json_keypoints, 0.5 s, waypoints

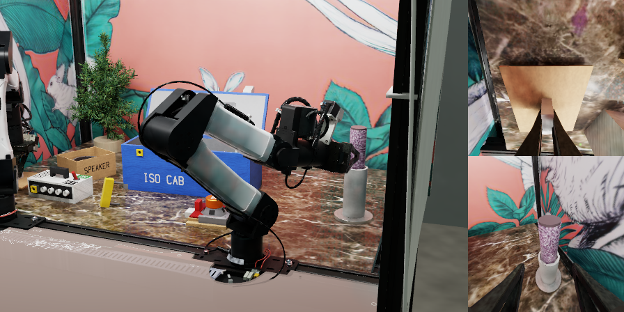R 271 -438 173, 89 -42 -18, -43 -90 0, 70. L 245 471 30, -1 -2 -100, 17 -98 1, 14. Camera -973 -642 518, 90 34 -27, 35 -94 0
{"right": {"points": [164.5, -386.6, 195.0, 290.3, -397.2, 173.0, 251.5, -478.0, 172.7]}, "left": {"points": [245.8, 473.4, 150.0, 247.9, 454.6, 30.2, 241.9, 488.4, 29.7]}}

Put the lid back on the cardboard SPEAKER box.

{"right": {"points": [164.5, -386.6, 194.9, 290.3, -397.0, 173.0, 251.5, -478.1, 172.7]}, "left": {"points": [238.8, 467.1, 204.2, 239.3, 455.2, 84.4, 235.9, 474.9, 84.1]}}
